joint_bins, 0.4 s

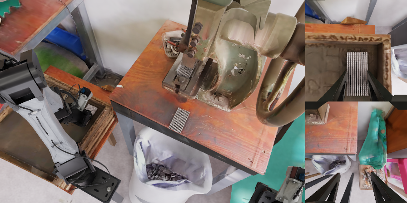R joints -37 38 25 -43 -23 -30, 190 -283 90, 64 0 -77, 0 -100 0, 71. L joints 55 118 28 18 23 49, 212 408 -114, 49 1 -87, 3 -100 1, 45. Camera -19 -27 726, 43 22 -87, 45 -89 0

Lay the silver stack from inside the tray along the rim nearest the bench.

128 128 128 128 128 128 195 122 133 128 135 126 122 95
